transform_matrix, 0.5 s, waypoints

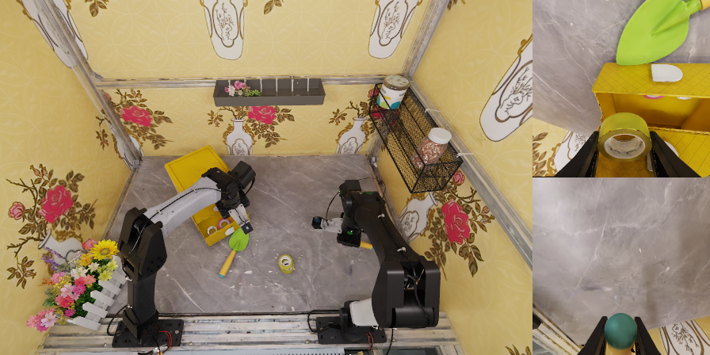R 245 -320 113, 6 -8 -100, 95 -30 8, 24. L 366 59 126, 30 3 -95, -49 86 -13, 48. Camera -131 -62 885, 65 0 -76, -1 -100 -2
right matrix: 0.304 0.951 0.062 0.245 0.951 -0.300 -0.077 -0.320 -0.054 0.082 -0.995 0.113; gripper: 0.024
left matrix: -0.819 -0.492 0.296 0.366 -0.508 0.861 0.027 0.059 -0.268 -0.128 -0.955 0.126; gripper: 0.048

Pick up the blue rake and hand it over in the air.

right matrix: 0.591 0.798 0.112 0.253 0.804 -0.595 -0.002 -0.270 0.065 0.092 -0.994 0.167; gripper: 0.012
left matrix: -0.820 -0.493 0.291 0.366 -0.507 0.861 0.028 0.060 -0.265 -0.124 -0.956 0.124; gripper: 0.044
